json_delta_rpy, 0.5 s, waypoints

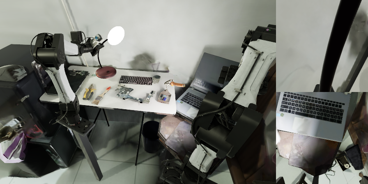R 273 -360 312, 47 -3 -88, -3 -100 2, 95. L 452 434 255, 96 -22 -20, -29 -69 -66, 9. Camera -290 -236 663, 67 36 -65, 47 -88 0

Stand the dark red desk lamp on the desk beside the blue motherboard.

{"right": {"position": {"x": 0.0, "y": 0.0, "z": 0.1}}, "left": {"position": {"x": 4.2, "y": 7.1, "z": -14.0}, "rotation": {"roll": -0.3, "pitch": -0.5, "yaw": 0.7}, "grip": 0.00}}
